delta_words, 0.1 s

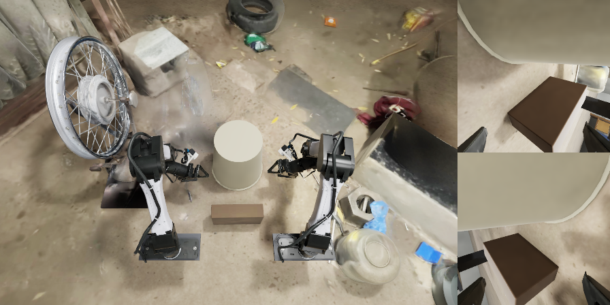R 208 1038 438, -77 64 -2, 63 76 12, 92. L -144 1041 420, 77 64 -4, 63 -77 -13, 92. Camera 1213, -1 88 47, 100 1 0

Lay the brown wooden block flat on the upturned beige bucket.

R right 5 down 2 near 37 tipaway 18 ccw 16 tipright 4 L left 8 down 2 near 27 tipaway 19 cw 15 tipleft 5 close 1
